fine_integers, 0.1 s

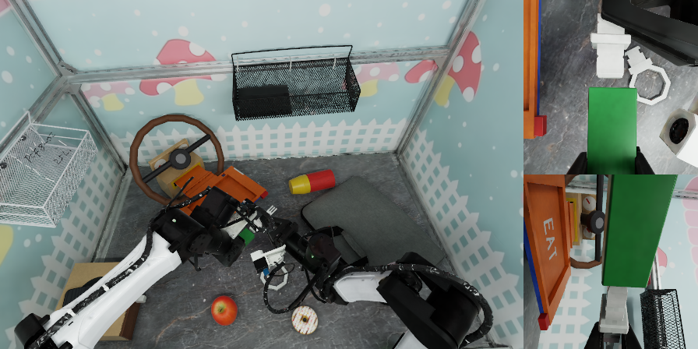R 342 -2 194, 70 71 4, -9 3 100, 10. L 267 79 203, 30 -29 -91, -69 -72 0, 31. Camera -50 1 861, 64 0 -77, -4 -100 -3
34165,-168,19424,6280,17235,17381,970,26655,7875,20318,27117,-10927,5845,3075

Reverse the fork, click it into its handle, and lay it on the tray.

34065,-174,19185,6309,17322,17315,0,26660,7838,20333,27099,-10937,5852,0
